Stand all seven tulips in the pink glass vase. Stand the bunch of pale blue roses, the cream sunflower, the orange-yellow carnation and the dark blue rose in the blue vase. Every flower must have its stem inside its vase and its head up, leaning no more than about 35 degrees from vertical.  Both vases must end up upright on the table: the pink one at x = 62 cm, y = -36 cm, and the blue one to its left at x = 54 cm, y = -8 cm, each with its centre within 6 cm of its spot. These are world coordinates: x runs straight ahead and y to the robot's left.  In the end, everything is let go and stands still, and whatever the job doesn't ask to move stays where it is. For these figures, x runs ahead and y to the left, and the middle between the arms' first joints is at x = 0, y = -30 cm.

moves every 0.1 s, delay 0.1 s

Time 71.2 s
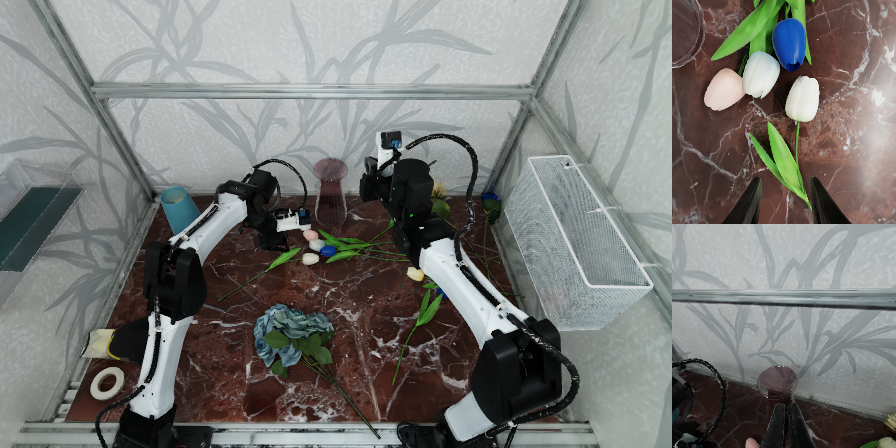C550 R514628400468510594594509532000 L462704396537592509516503401036

L497513489494501502500
L497512491494501502500
L498511493495500501500
L499509495497500501500
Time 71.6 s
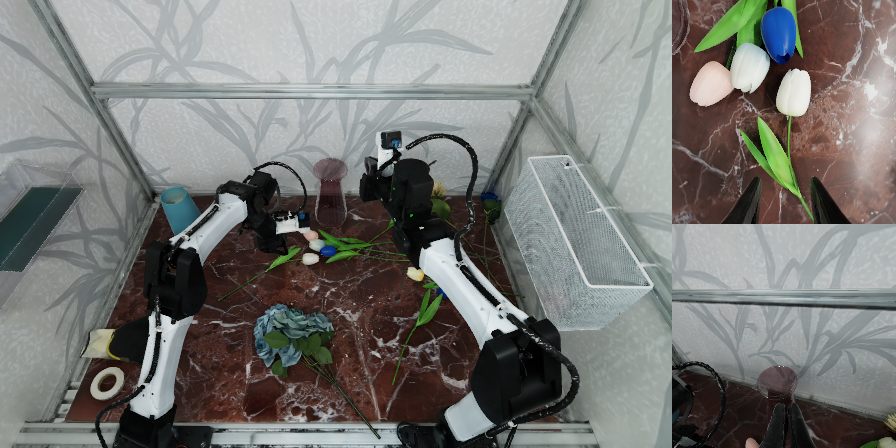C550 R514628400468510594594509532000 L461706394535593505515499401036

L500503498
hold
L501498501
L501497502
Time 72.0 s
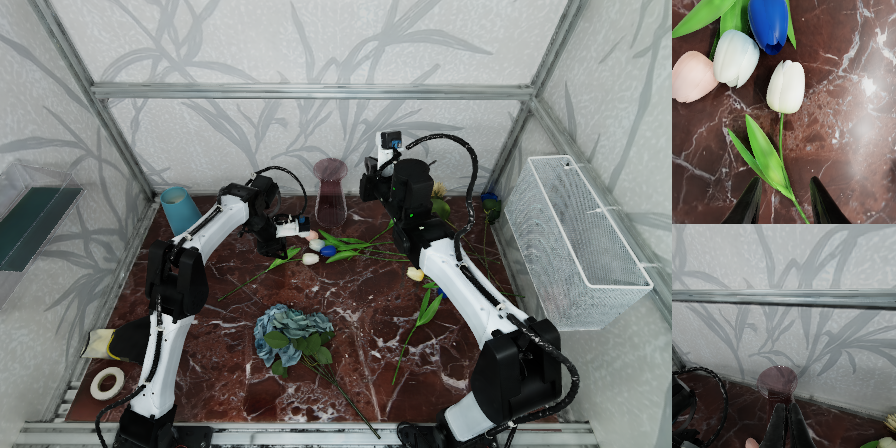C550 R514628400468510594594509532000 L461708393535594503515497401036

L501497502
L501496502
L501496502
L501496502
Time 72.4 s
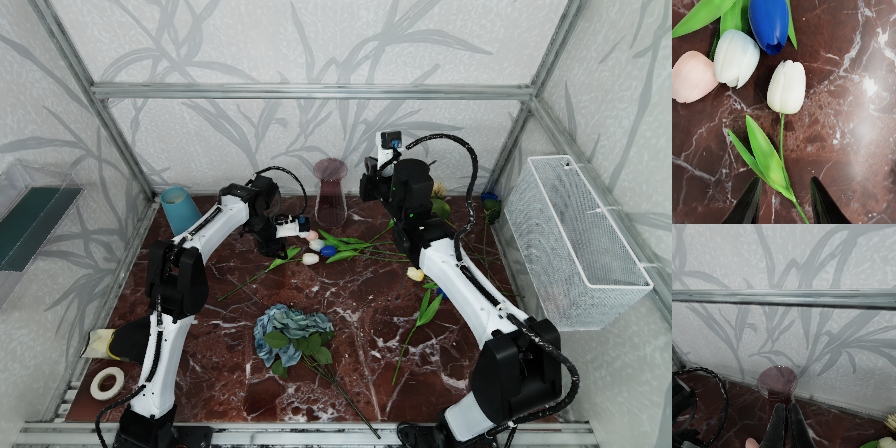C550 R514628400468510594594509532000 L461708393535594503515498401036

L500496501
L500496501
L502499501
L503502501
L507510502500501500500
L510518503500502500500
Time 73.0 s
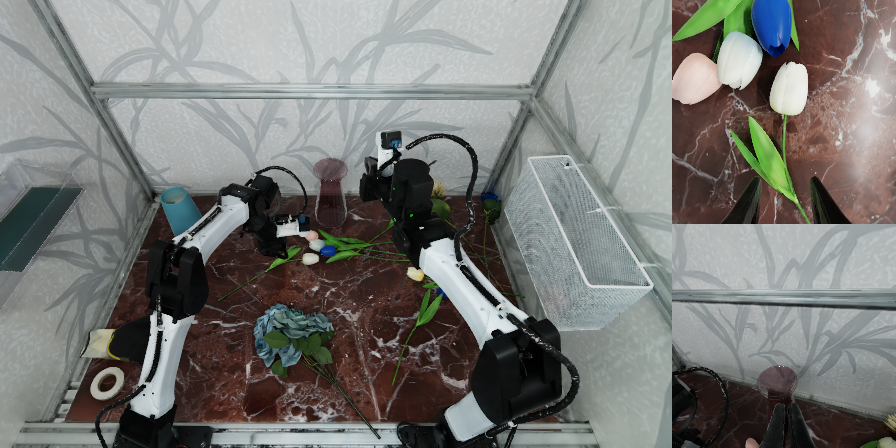C550 R514628400468510594594509532000 L462708394535593504515499401036

L515529504499503500500
L517541505499503500500
L516545504498502501500
L514542503
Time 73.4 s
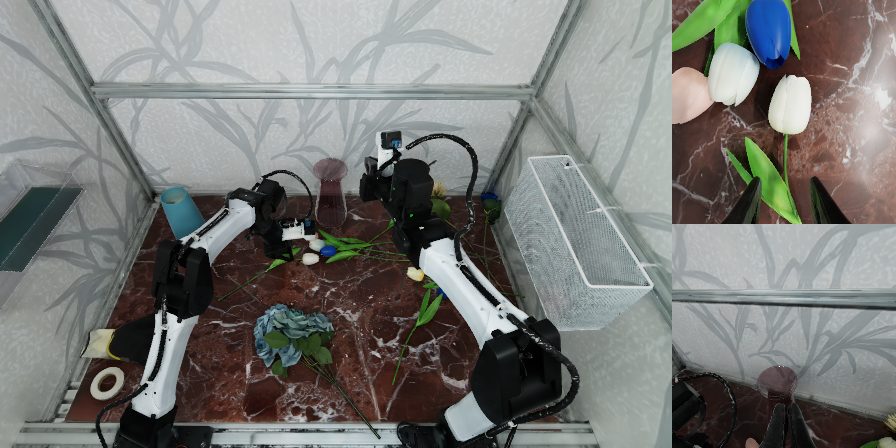C550 R514628400468510594594509532000 L466715395536593504512499401036

L509529502
L504520501
L501515501
L499514500
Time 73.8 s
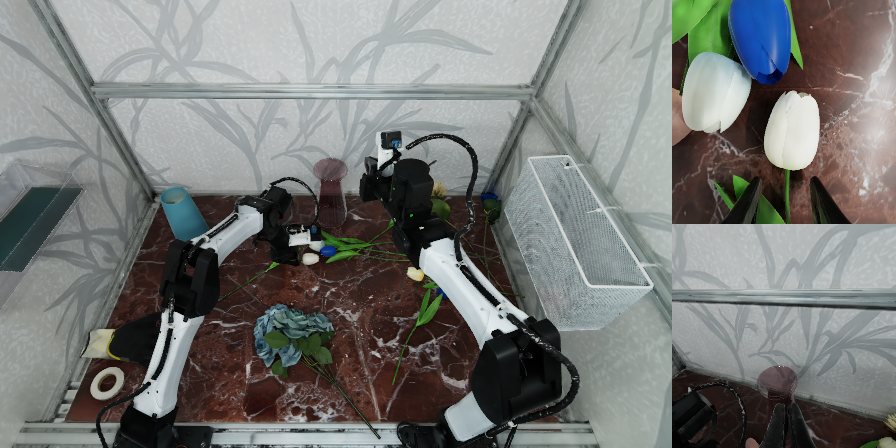C550 R514628400468510594594509532000 L469719395536593505511501401036

L499514499497499501464
L499515498497499501464
L499513498497499501485
L499511498
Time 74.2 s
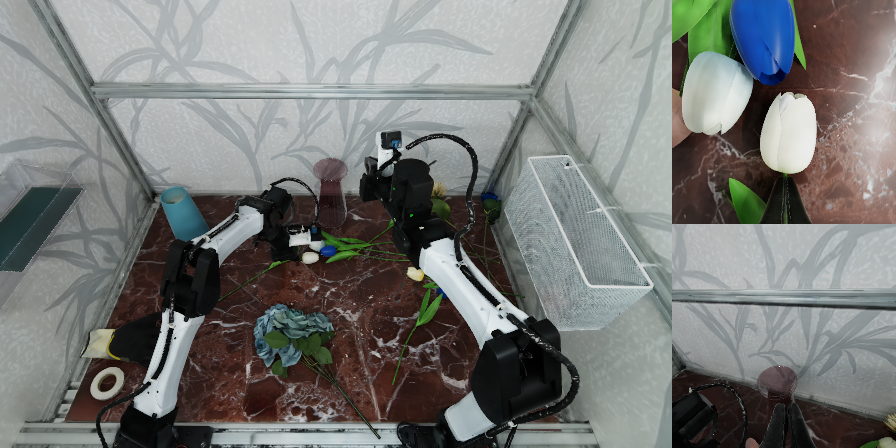C550 R514628400468510594594509532000 L469719395536593505511501401002

L499511498
L499510498
L499508498
L499505497
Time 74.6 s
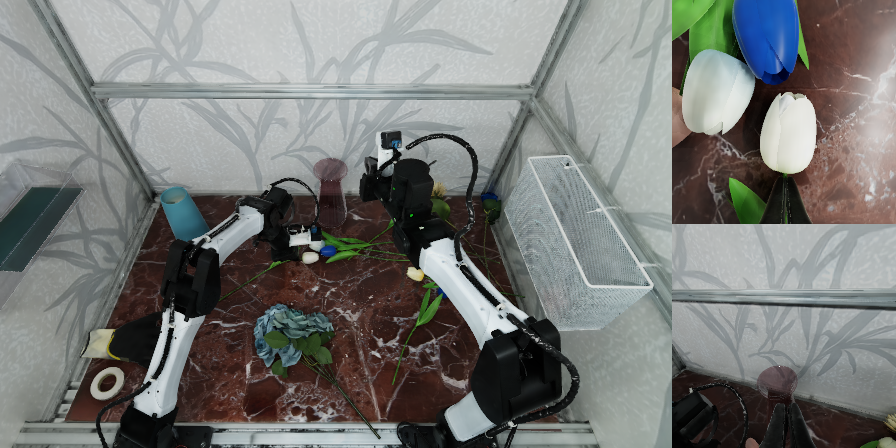C550 R514628400468510594594509532000 L469720396536593504512500401002

L499499497
L499492497
L497477495
L494462492
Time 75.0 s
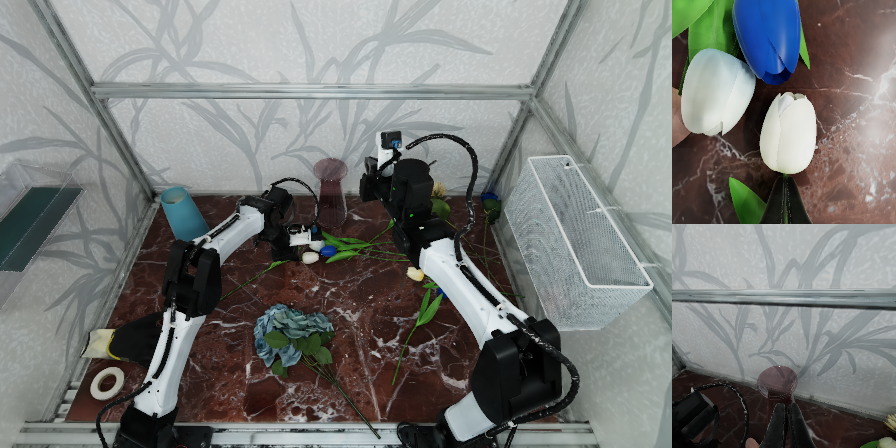C550 R514628400468510594594509532000 L469720396535594504512499401002

L493446491
L492434490
L494440493503501499499
L495452494503501498499
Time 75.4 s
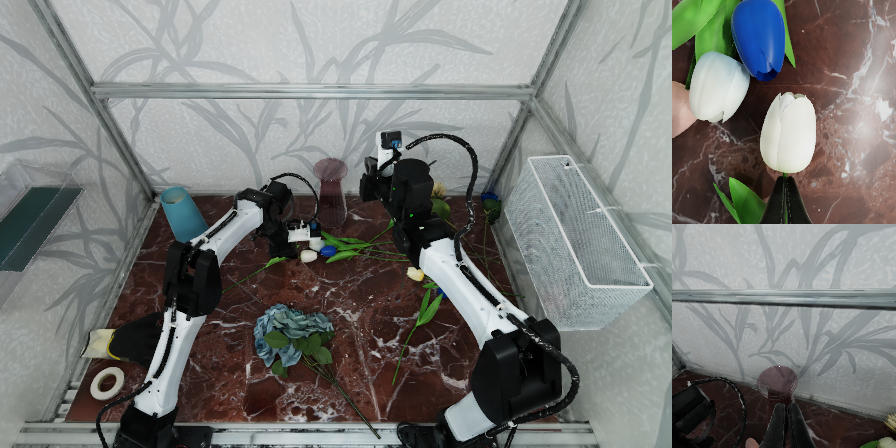C550 R514628400468510594594509532000 L468712394534594501512496401002

L495461495503501498499
L497463498505501498499
L498462501506501497499
L498462502507501497499
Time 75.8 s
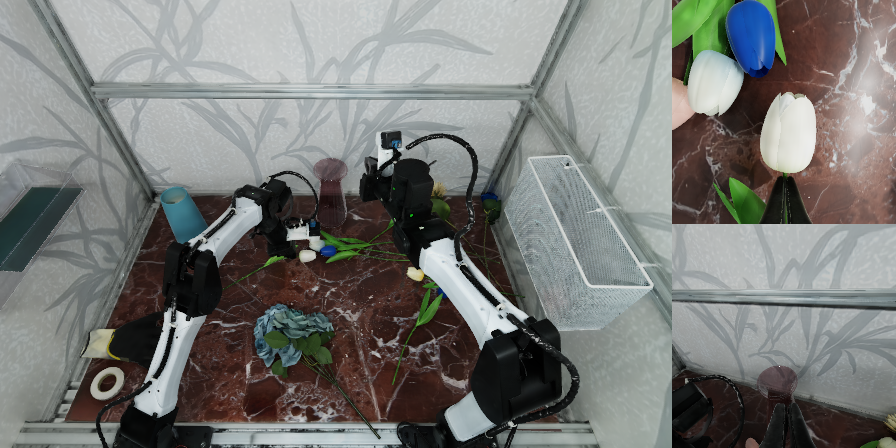C550 R514628400468510594594509532000 L467712392533594498512493401002

L499464503507501497499
L499469504506501497499
L500481503504501498499
L500495501
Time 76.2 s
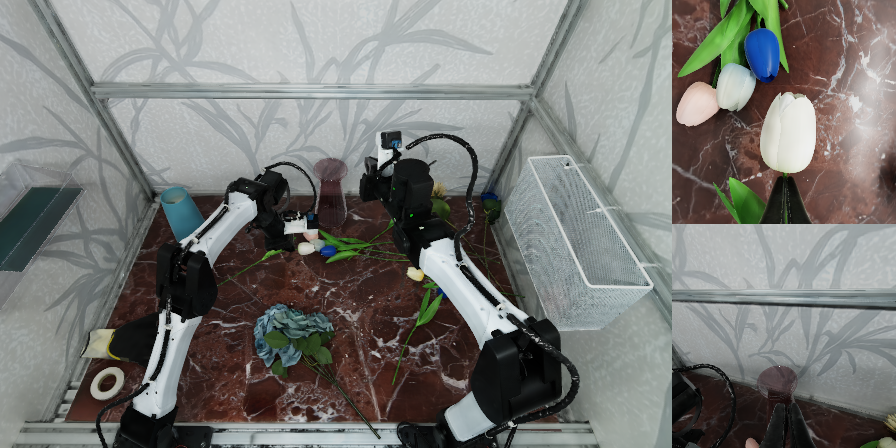C550 R514628400468510594594509532000 L467701393535593504512500401002

L500505498
L500507498
L501506499
L501506499
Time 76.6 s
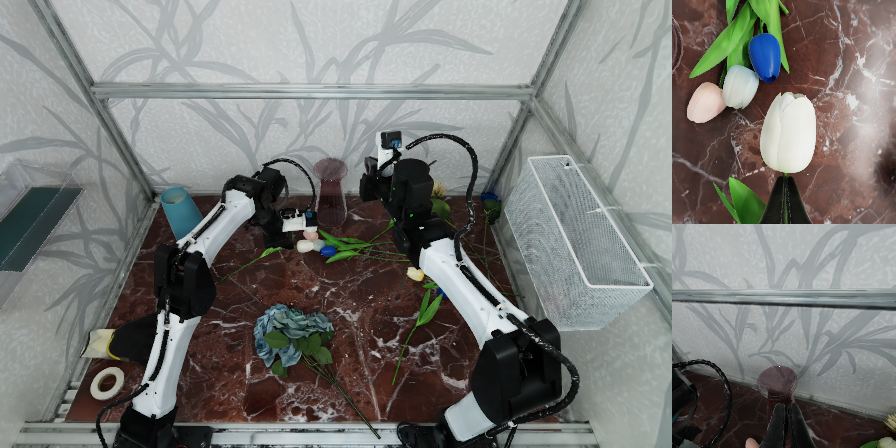C550 R514628400468510594594509532000 L466701393535593503511499401002

L501506499
L501506499
L501506499
L501506499
L500506499
L501501501501499499499
L502495502502498497499
L504478506508497493499
L506458511514495489499
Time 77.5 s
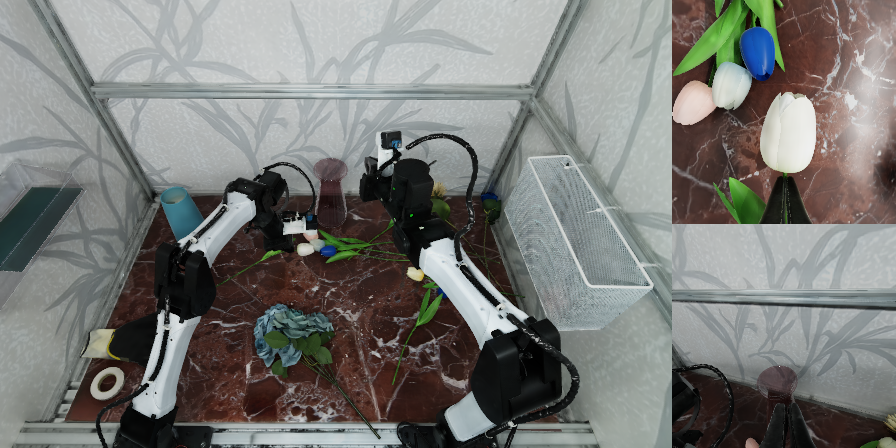C550 R514628400468510594594509532000 L466705391536593501511497401002

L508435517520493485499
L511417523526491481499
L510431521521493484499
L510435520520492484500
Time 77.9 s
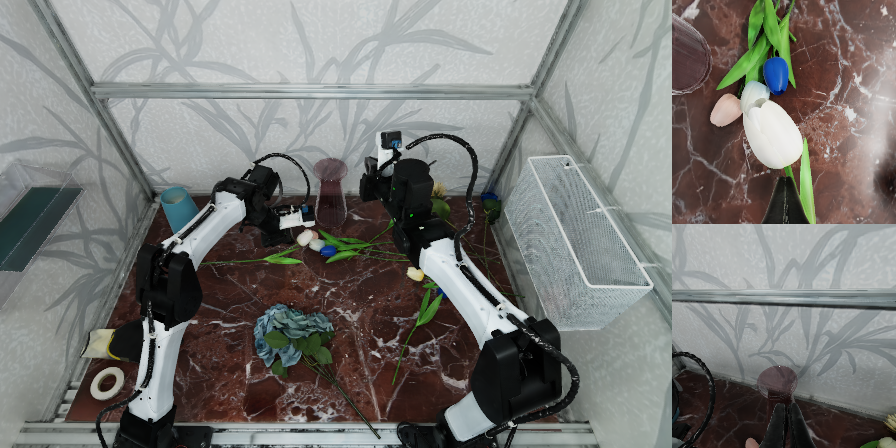C550 R514628400468510594594509532000 L468689394547587517517511402000

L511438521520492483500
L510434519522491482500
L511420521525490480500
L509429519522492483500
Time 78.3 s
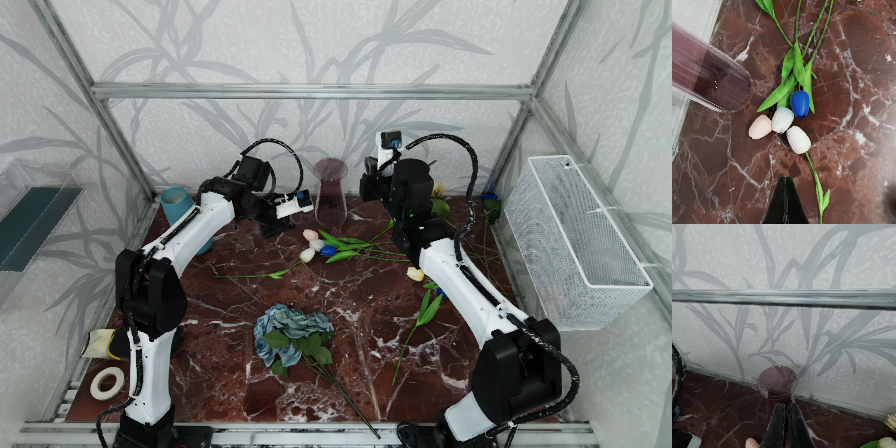C550 R514628400468510594594509532000 L471678397556577532525521406000

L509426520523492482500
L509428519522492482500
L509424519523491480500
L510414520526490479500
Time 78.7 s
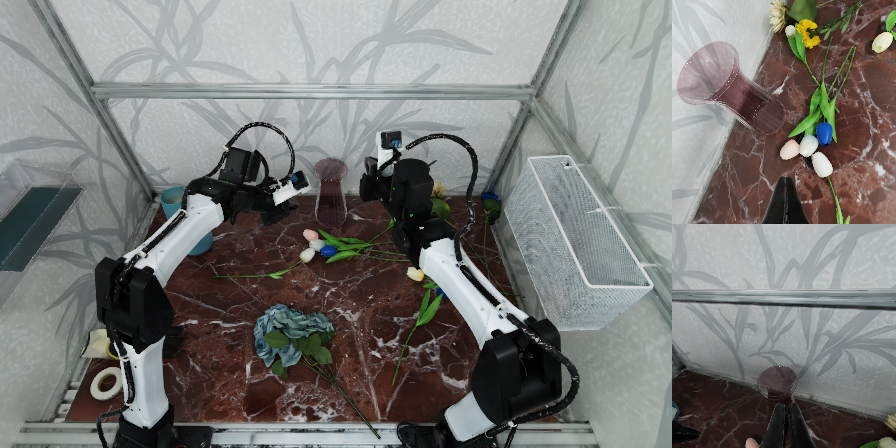C550 R514628400468510594594509532000 L473663402563562547535532412000

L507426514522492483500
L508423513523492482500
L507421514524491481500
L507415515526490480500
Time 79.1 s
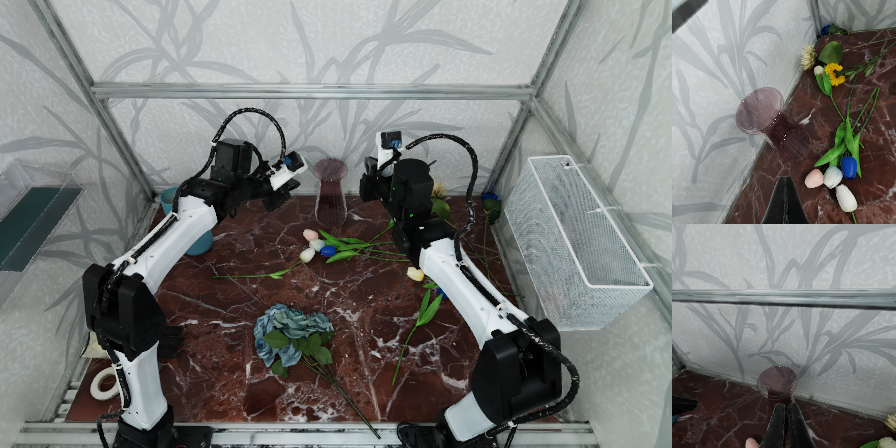C550 R514628400468510594594509532000 L475649407567543560546539420000

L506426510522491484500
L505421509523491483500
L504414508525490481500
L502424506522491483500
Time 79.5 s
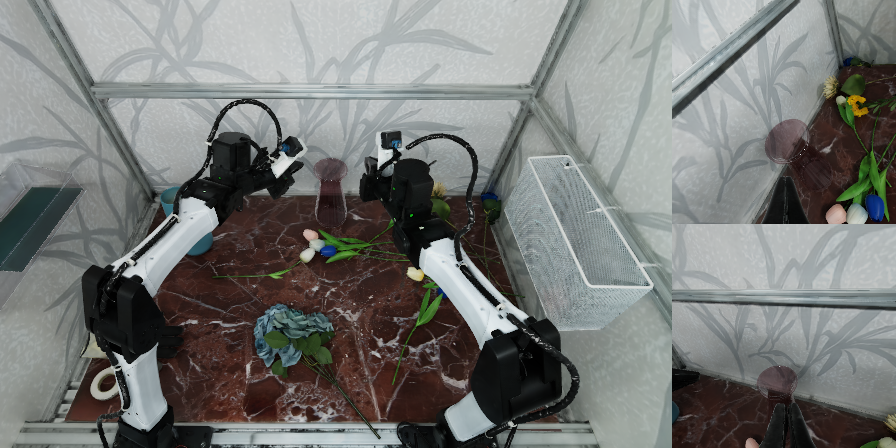C550 R514628400468510594594509532000 L477637411568526569555544429000

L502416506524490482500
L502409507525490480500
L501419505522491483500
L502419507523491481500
